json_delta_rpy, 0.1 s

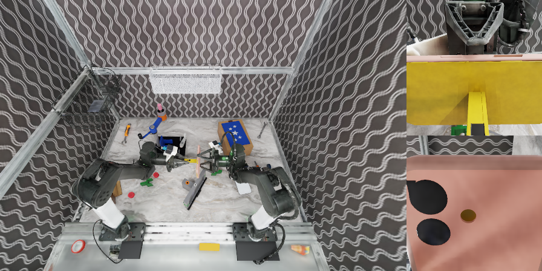R 276 -50 195, 3 100 -4, -1 -4 -100, 93. L 279 14 190, -5 -100 -4, -100 5 1, 14. Camera -105 -61 883, 62 0 -79, 0 -100 1

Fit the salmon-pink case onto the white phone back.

{"right": {"grip": 0.96}, "left": {"grip": 0.00}}
